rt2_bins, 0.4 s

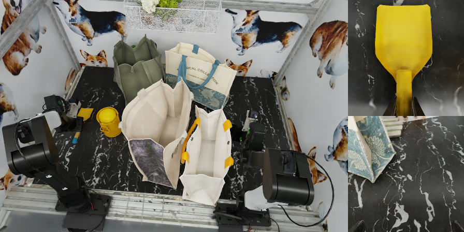R 365 -323 69, 88 0 -47, -6 -99 -11, 94. L 330 421 37, 47 -1 -88, 1 -100 1, 16. Camera -166 -35 884, 57 2 -82, 6 -100 2

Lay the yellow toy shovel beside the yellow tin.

0 128 128 128 128 128 128 0 126 128 118 128 127 128 231
